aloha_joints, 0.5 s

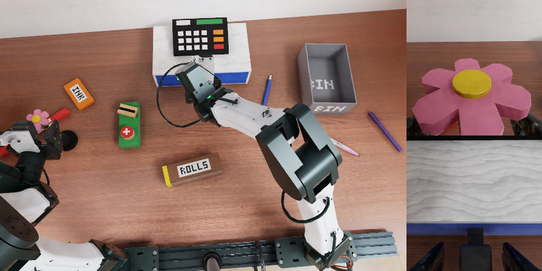R joints 34 128 85 -6 24 27, 492 7 55, 71 0 -70, -2 -100 -1, 45. L joints 45 103 27 60 46 12, 354 432 129, 98 -4 -20, -4 -100 1, 54. Camera 72 30 786, 32 -2 -95, -7 -100 0
[0.779, 1.801, 0.470, 1.048, 0.809, 0.206, 0.56, 0.586, 2.240, 1.480, -0.106, 0.414, 0.474, 0.47]

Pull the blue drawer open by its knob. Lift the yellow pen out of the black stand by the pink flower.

[0.779, 1.805, 0.470, 1.048, 0.800, 0.205, 0.56, 0.583, 2.240, 1.480, -0.102, 0.413, 0.466, 0.46]
